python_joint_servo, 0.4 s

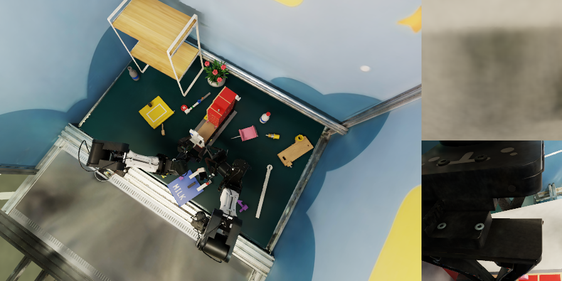R joints 10 94 29 28 -62 -101, 289 -105 88, 22 92 -31, 44 19 88, 91. L joints -64 116 49 42 -58 -21, 313 -27 75, 97 -8 -24, -8 -100 0, 91. Camera 183 -180 1007, 18 11 -98, 53 -84 1
right.servo_j([0.182, 1.640, 0.507, 0.486, -1.076, -1.755])
right.gripper.move(0.091)
left.servo_j([-1.109, 2.023, 0.849, 0.731, -1.004, -0.372])
left.gripper.move(0.091)

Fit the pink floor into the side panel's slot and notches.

right.servo_j([0.157, 1.641, 0.513, 0.484, -1.040, -1.626])
right.gripper.move(0.085)
left.servo_j([-1.156, 1.983, 0.820, 0.682, -1.047, -0.409])
left.gripper.move(0.092)
